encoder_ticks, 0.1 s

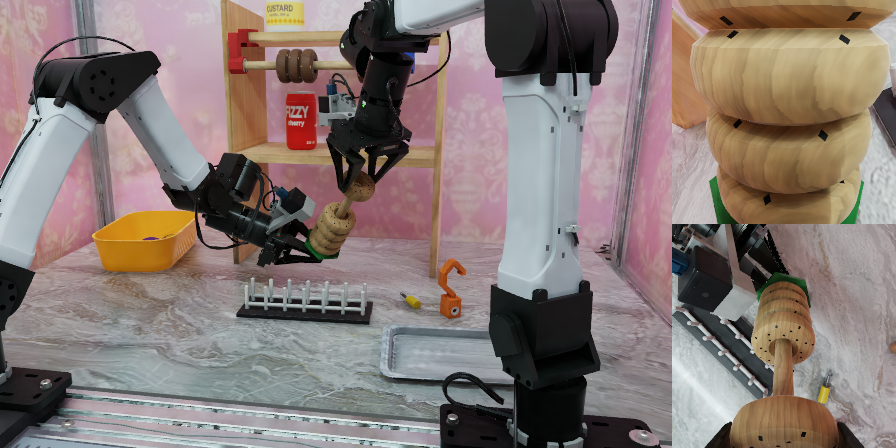R joints 34 94 88 -59 -2 -14, 324 -86 209, 34 26 -90, 73 -68 8, 55. L joints -22 124 69 18 50 65, 412 -4 65, 18 -90 -40, -86 6 -51, 20. Camera -508 -185 358, 96 15 -25, 16 -99 0
2432,3113,3050,1381,2027,1889,55,1794,3458,2828,2252,2612,2785,20

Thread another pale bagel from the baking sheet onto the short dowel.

2436,3130,3037,1409,2031,1892,44,1794,3458,2828,2252,2612,2785,8
